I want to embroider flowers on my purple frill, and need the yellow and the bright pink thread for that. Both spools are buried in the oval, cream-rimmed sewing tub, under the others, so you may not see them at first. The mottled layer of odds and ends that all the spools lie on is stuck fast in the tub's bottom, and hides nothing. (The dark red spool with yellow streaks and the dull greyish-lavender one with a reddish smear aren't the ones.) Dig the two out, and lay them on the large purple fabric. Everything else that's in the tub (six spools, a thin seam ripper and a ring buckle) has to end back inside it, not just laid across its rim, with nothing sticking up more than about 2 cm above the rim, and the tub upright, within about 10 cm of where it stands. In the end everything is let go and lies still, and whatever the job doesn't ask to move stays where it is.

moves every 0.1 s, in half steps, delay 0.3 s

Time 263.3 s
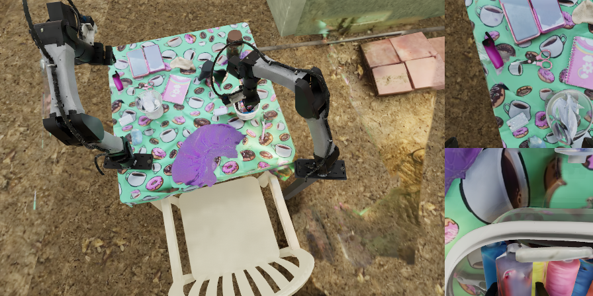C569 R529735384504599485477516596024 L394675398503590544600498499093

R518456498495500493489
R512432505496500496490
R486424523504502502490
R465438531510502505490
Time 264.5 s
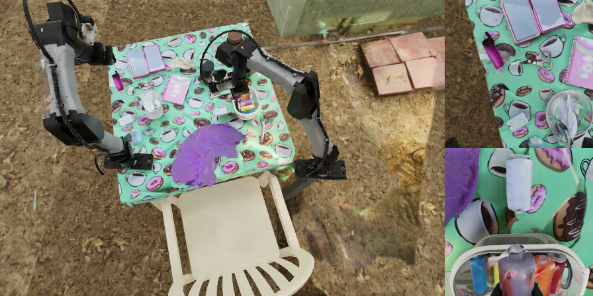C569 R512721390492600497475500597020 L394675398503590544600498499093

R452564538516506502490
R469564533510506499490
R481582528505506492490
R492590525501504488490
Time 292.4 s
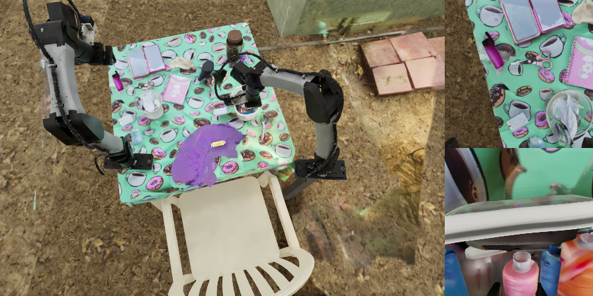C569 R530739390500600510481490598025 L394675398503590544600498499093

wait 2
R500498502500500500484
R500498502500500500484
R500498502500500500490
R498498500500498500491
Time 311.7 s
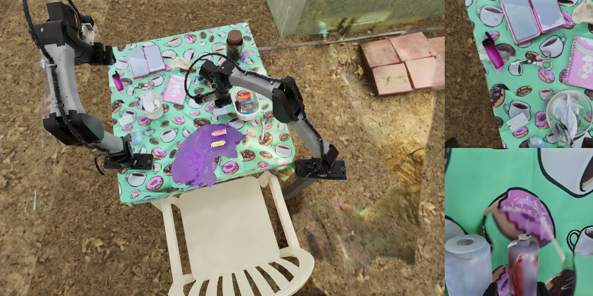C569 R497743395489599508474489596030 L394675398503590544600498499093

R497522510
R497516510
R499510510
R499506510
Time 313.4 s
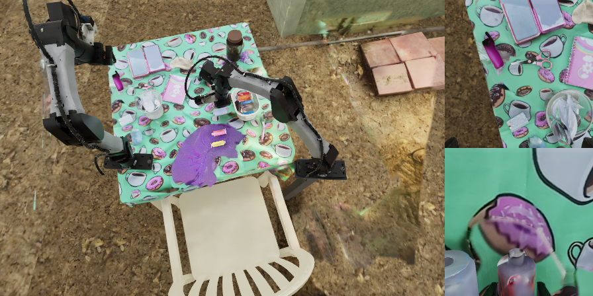C569 R496747396489599509474488596025 L394675398503590544600498499093

R500498500500500500489
R507478495498500498490
R515456487496500496490
R517422488
R515390489502500502490
R515368489505500507490
R524358484505500509490
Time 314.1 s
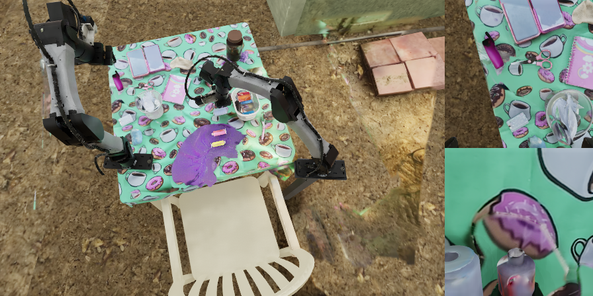C569 R498745395491599508474490596020 L394675398503590544600498499093

R544362482504502504490
R564374484500502502490
R559406488
R572440481495502493490
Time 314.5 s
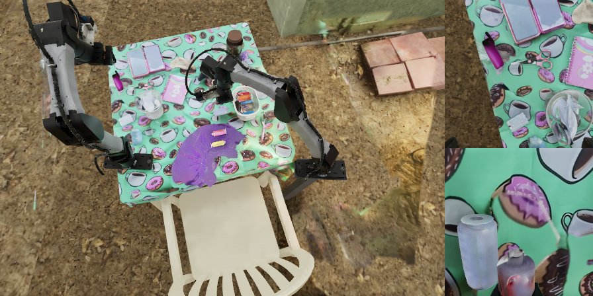C569 R499735394491599508474490596020 L394675398503590544600498499093

R581468474491502491490
R585476468489500489490
R586476478495502493490
R581474492
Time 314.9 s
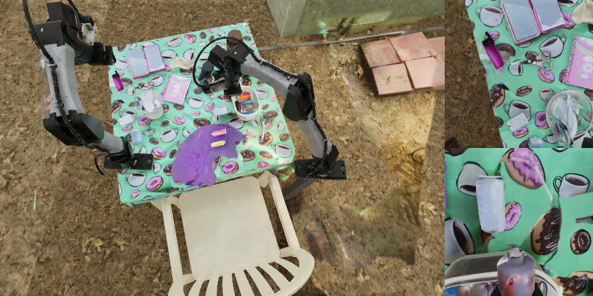C569 R509724394493600507476492597020 L394675398503590544600498499093

R555474495504502504490
R532496497505500507490
R515522493505498507490
R515534485502498502490
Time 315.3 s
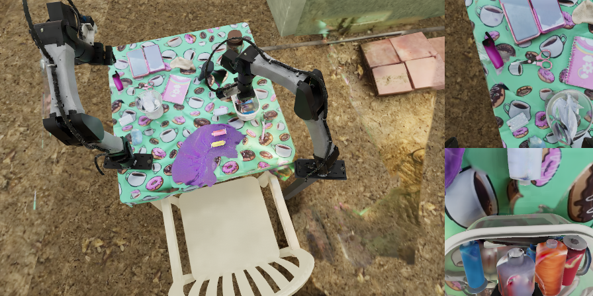C569 R524727390502600500477501597020 L394675398503590544600498499093

R507526491
R496512502505498507490
R492504503507498509490
R492498503507498509490
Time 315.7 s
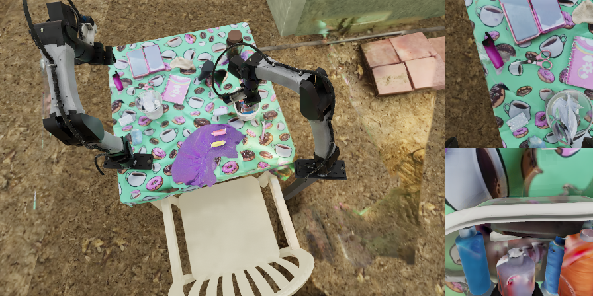C569 R530734388505600497478504598020 L394675398503590544600498499093

R492494501505498507490
R492494501505498507490
R492496499504498504490
R494496499
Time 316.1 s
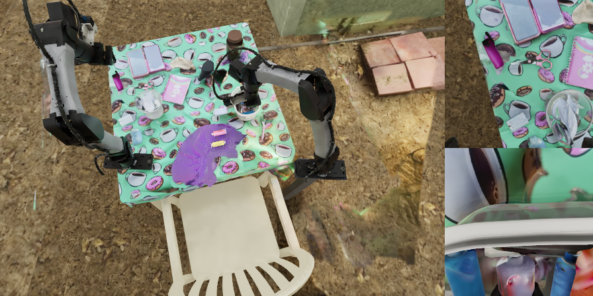C569 R530738388504600498478503597020 L394675398503590544600498499093

R494496499502498504514
R494496499502500504508
R494494499502500504505
R499492494
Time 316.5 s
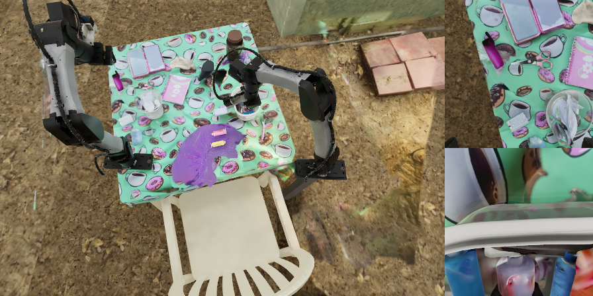C569 R530738388503600499478502597021 L394675398503590544600498499093

R498492496
R498490496
R498490498
R507468491498500498500
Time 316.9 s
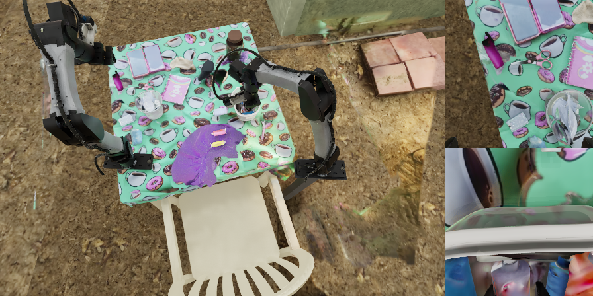C569 R530739388502600500477501597028 L394675398503590544600498499093

R516446481495500493500
R503414488496500498500
R486390499502500502500
R456406500503500506500
R437436488502500504500
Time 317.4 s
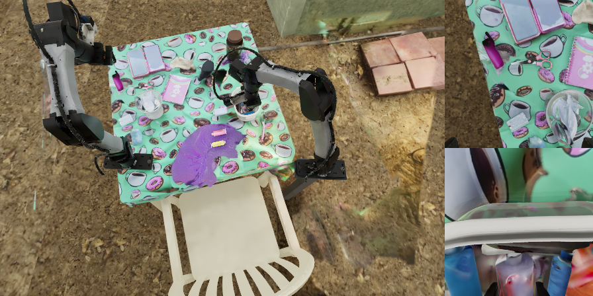C569 R530736387504600498477503597028 L394675398503590544600498499093

R438472478498500500500
R432506477494500497500
R431522485496504498500
R422520495500504500500
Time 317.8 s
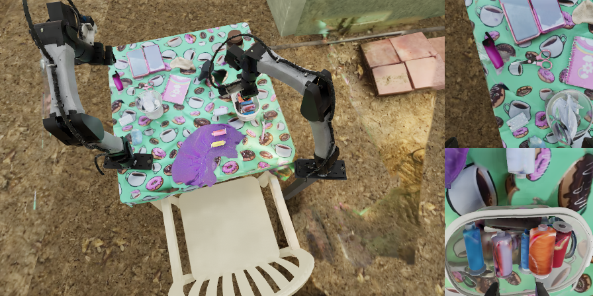C569 R522720390496600504476495597028 L394675398503590544600498499093

R440514496
R450526495500504500510
R467538493498504498510
R468546495498504496506
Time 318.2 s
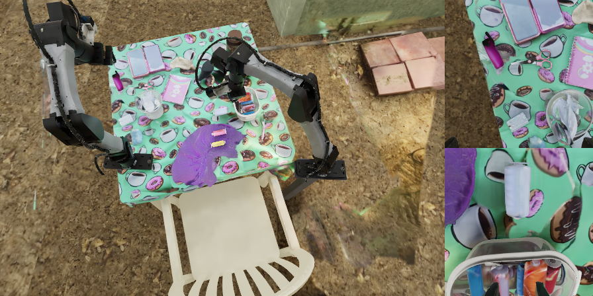C569 R510721388494600505475494597028 L394675398503590544600498499093

R464546497
R464538499
R472532501
R480530502
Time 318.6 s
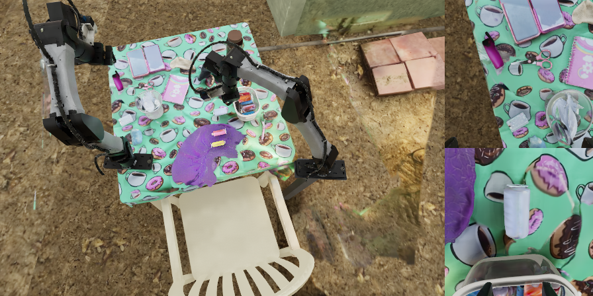C569 R505724387495600504475495597037 L394675398503590544600498499093

R484530502
R486534503
R488540499498502496500
R488542499
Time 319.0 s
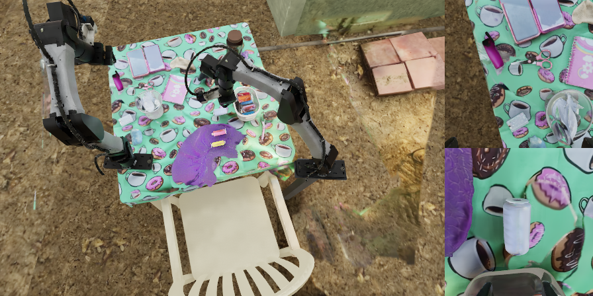C569 R502727387495600504475495597037 L394675398503590544600498499093

R490538497
R490530499
R490522497
R492522497
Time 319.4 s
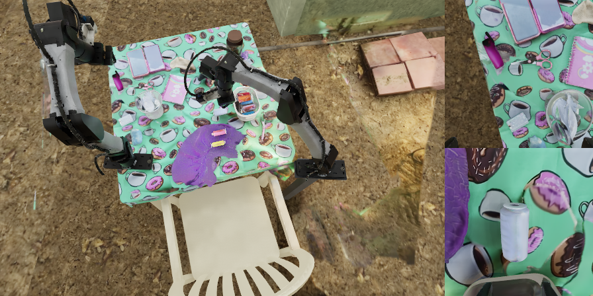C569 R501729387495600504476495597037 L394675398503590544600498499093

R492522497
R492522497
R494520499
R496514502
R498502504
R498494504
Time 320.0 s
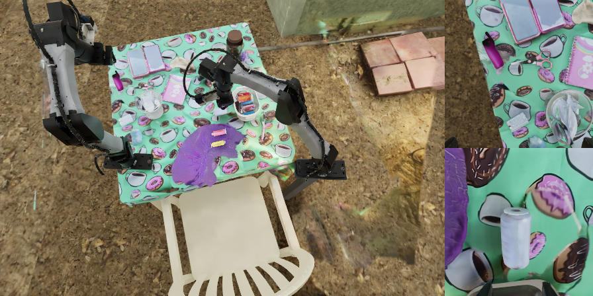C569 R500732386496600503476496597037 L394675398503590544600498499093

R498490504
R500492504
R500494502
R500494502
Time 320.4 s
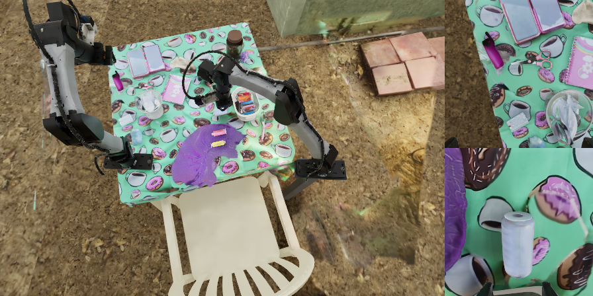C569 R500734386497600503476496597037 L394675398503590544600498499093

R500496500
R500496500
hold
hold
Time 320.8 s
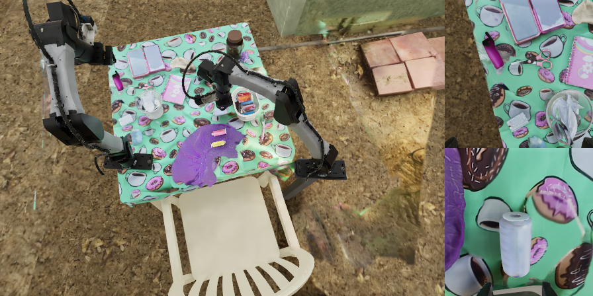C569 R500733387496600504476495597037 L394675398503590544600498499093

R498510500
R494522497
R494534497
R494544497
R496546498
R498546500
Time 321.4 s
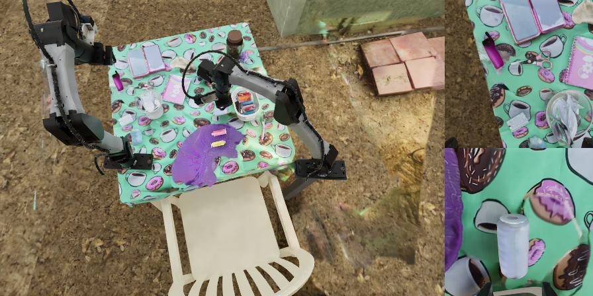C569 R499734387495600504476495597037 L394675398503590544600498499093

R500546498
R500536498
R500534496
R505534494
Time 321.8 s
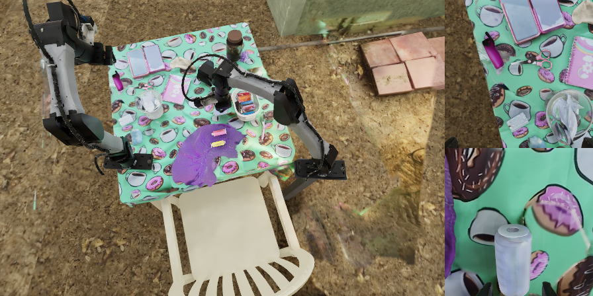C569 R498738387495600504476495597037 L394675398503590544600498499093

R507538495
R507534495
R504528496496500496500
R504524496
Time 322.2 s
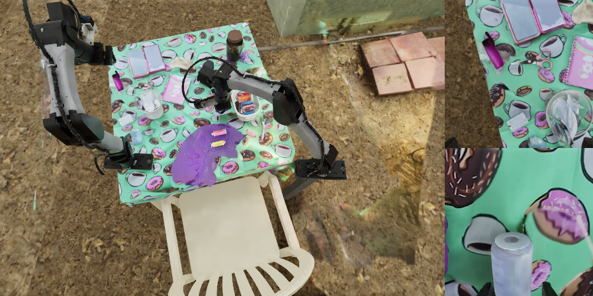C569 R498742387495600504476494597037 L394675398503590544600498499093

R504518496
R502518496
R502514496
R502514496
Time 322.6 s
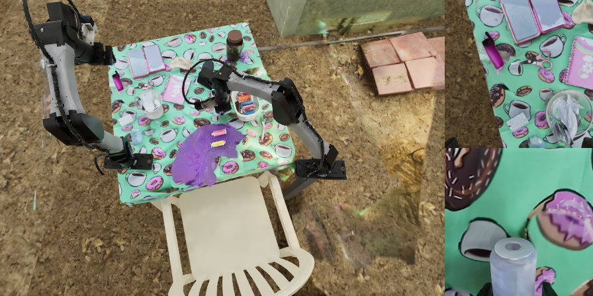C569 R498744387495600504476495597037 L394675398503590544600498499093

R502512496
R502510498
R500504498
hold
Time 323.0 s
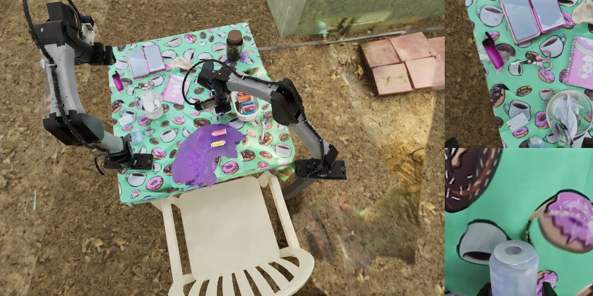C569 R499745387496600504476495597037 L394675398503590544600498499093

hold
hold
hold
hold
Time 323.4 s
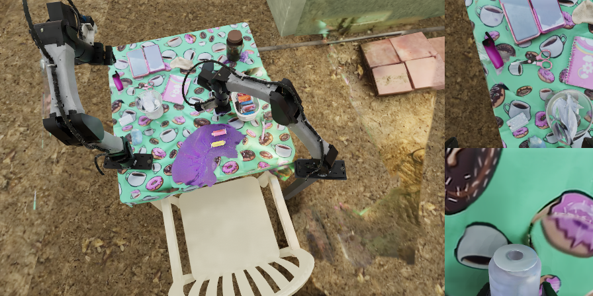C569 R499746387497600503476496597037 L394675398503590544600498499093

R502500498500500500480
R502500498500500500480
R502500498500500500489
R502500498500500500492
R502500498500500500492
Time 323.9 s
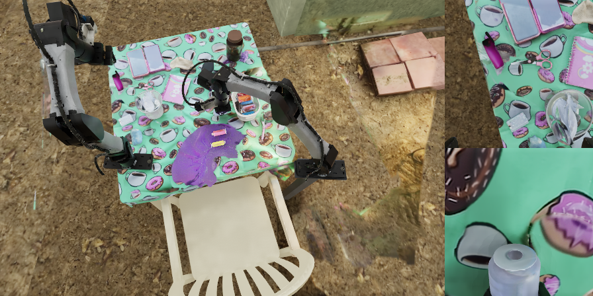C569 R499746387497600503476496597028 L394675398503590544600498499093

R502500498500500500492
R507476495498500498490
R513452491
R515416489500500500490
R509384493503500506490
R506358501509500513490
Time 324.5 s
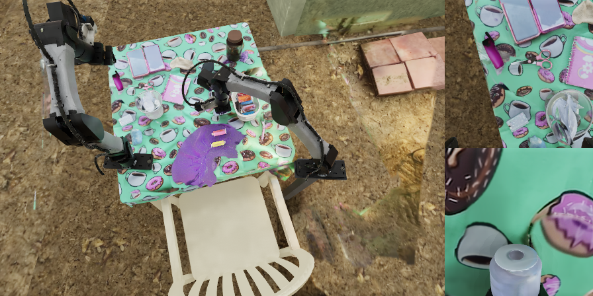C569 R499746386497600503476497597027 L394675398503590544600498499093

R508342505512500519490
R537370514513500513490
R564406524514502505490
R566444524510500499490
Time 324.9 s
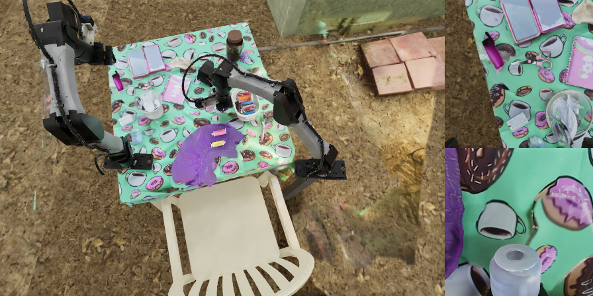C569 R500735386497600503476496597027 L394675398503590544600498499093

R579470534512502497490
R581482534516500500490
R586480530518498502490
R573486533520498506490
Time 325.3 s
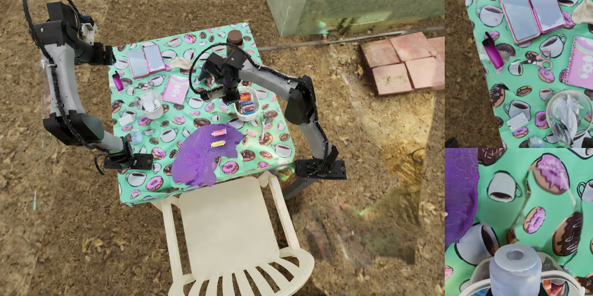C569 R507723386495600507477492597027 L394675398503590544600498499093

R561500536520496506490
R551516531516496504490
R530524527512496503490
R509520527510496505490
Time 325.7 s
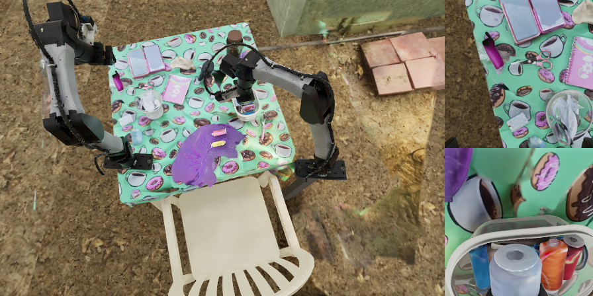C569 R522725387499600508479492597027 L394675398503590544600498499093

R495508528511496507490
R494504526511496507490
R498504522510498505490
R502504518508498503490
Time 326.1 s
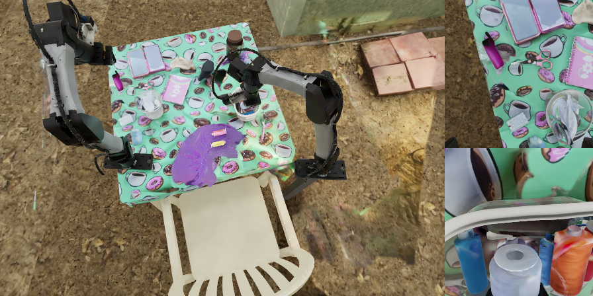C569 R528732388501600509478491597027 L394675398503590544600498499093

R507502513
R507502509
R509502507500498500514
R509502507500498498512
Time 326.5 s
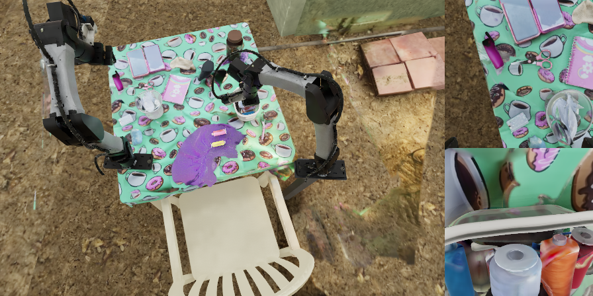C569 R527733390498599513478487597027 L394675398503590544600498499093

R509502507500498498508
R505496509
R501496506
R500496504
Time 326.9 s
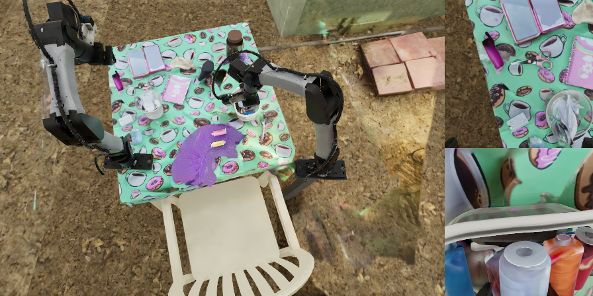C569 R528733390499599513477487597038 L394675398503590544600498499093

R509472493498500498500
R516446481495500493500
R507412487498500498500
R495384493506500505500
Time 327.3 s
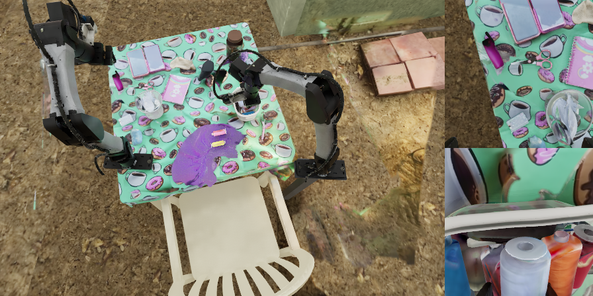C569 R528733390499599512477488596038 L394675398503590544600498499093

R494408495505502507500
R503440490
R509470487
R507484489
